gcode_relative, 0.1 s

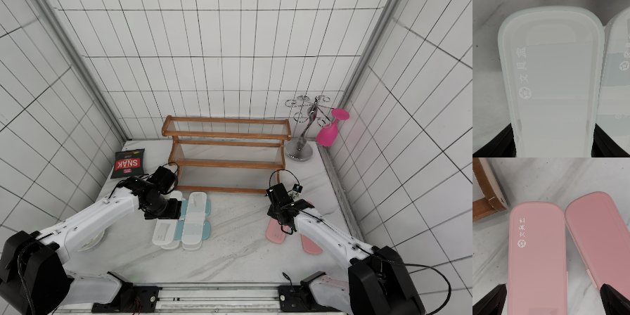R 268 -268 61, 42 -28 -87, -48 -87 5, 92. L 254 196 92, 15 -2 -99, -1 -100 2, 72. Camera -56 -59 791, 65 0 -76, -1 -100 0

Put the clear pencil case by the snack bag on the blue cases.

T1 G91 G1 X0.0 Y0.0 Z0.0 A0.0 B0.0 C0.0 S92.6
T2 G91 G1 X0.4 Y-0.2 Z0.8 A0.0 B0.0 C0.0 S32.3
